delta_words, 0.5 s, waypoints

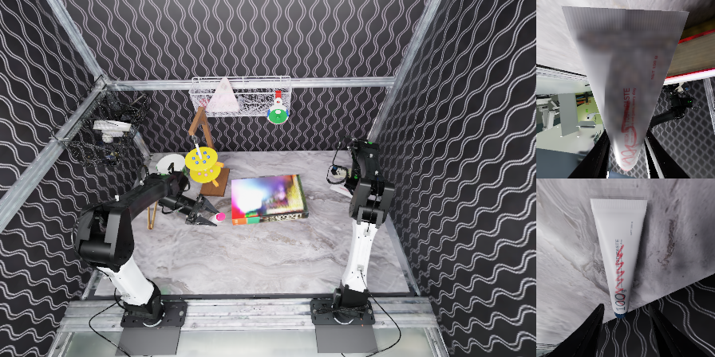R 380 813 593, 20 98 -1, 58 -10 81, 58. L -192 715 394, 86 48 -18, 28 -15 95, 37. Camera 867, -1 78 63, 100 1 0

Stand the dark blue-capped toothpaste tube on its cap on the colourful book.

R left 1 down 1 near 5 tipnear 1 open 1 L right 0 tipaway 0 close 37
